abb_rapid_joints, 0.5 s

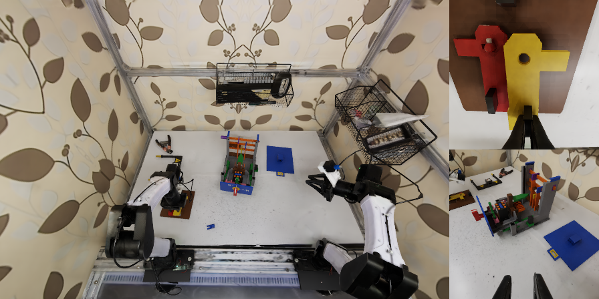R joints -26 60 53 -59 -62 -63, 245 -262 241, 57 70 -43, 78 -63 0, 20. L joints -3 81 46 -57 0 2, 202 295 52, -5 -1 -100, -6 -100 1, 7. Camera -127 70 889, 63 1 -78, 1 -100 -1
T_ROB_R: MoveAbsJ [-26.2,59.5,52.6,-58.9,-61.6,-62.8], vmax, fine, tool0;
T_ROB_R: g_MoveTo 20.4;
T_ROB_L: MoveAbsJ [-2.7,80.6,45.6,-57.4,0.2,1.5], vmax, fine, tool0;
T_ROB_L: g_MoveTo 7.3;

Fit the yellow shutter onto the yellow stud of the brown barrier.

T_ROB_R: g_MoveTo 21.1;
T_ROB_L: MoveAbsJ [-3.2,80.3,45.6,-56.9,0.6,2.0], vmax, fine, tool0;
T_ROB_L: g_MoveTo 0.0;
